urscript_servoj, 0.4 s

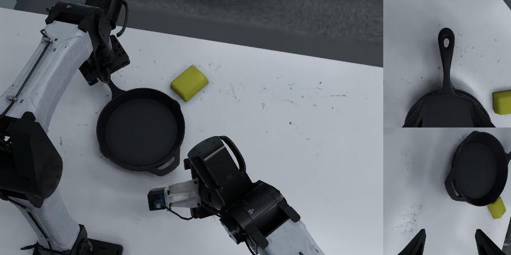R joints 46 68 52 -43 -7 -65, 190 1 155, 26 45 -85, 86 30 42, 65. L joints -2 111 99 -67 -11 -46, 413 253 144, 19 19 -96, 71 -70 0, 57. Camera 58 -25 811, 35 7 -93, 19 -98 0
servoj([0.8110, 1.1851, 0.9105, -0.7538, -0.1175, -1.1427]) # right
rq_move(79) # right
servoj([-0.0262, 1.9378, 1.7260, -1.1738, -0.1897, -0.8054]) # left
rq_move(102) # left

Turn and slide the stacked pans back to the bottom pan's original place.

servoj([-0.0285, 1.9333, 1.7261, -1.1822, -0.1932, -0.8119]) # left
rq_move(101) # left
